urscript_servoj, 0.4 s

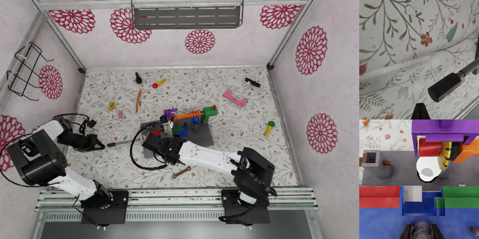R joints 65 102 72 -36 31 48, 249 30 126, 62 11 -77, 18 -98 0, 17. L joints 32 104 57 -62 30 36, 234 350 46, 2 -57 -82, 1 -82 57, 0. Camera -42 -35 905, 44 1 -90, -1 -100 -2
servoj([1.1302, 1.7791, 1.2613, -0.6224, 0.5328, 0.8376]) # right
rq_move(209) # right
servoj([0.5586, 1.8143, 0.9996, -1.0906, 0.5156, 0.6212]) # left
rq_move(255) # left

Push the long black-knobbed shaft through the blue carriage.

rq_move(255) # right
servoj([0.4814, 1.7680, 0.9456, -1.0320, 0.5478, 0.5203]) # left
